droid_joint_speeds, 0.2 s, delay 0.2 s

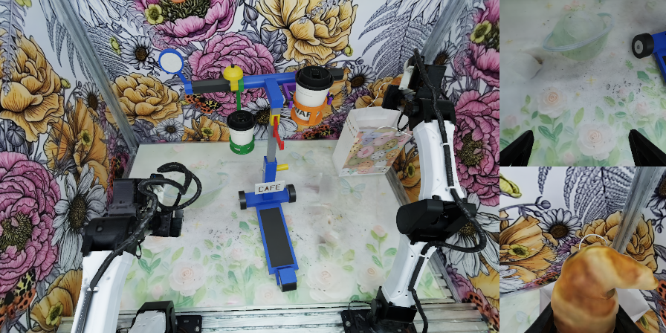R joints -9 119 141 -48 5 2, 562 -407 391, 88 -22 -42, -25 -97 -1, 45. L joints 2 54 66 -67 5 8, 234 296 236, 57 -8 -82, -14 -99 0, 94. Camera -109 72 860, 64 -2 -77, -3 -100 0

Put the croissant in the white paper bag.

[-0.02, 0.00, -0.40, 0.40, -0.01, 0.00, 0.55, 0.00, 0.00, 0.00, 0.00, 0.00, 0.00, 0.00]
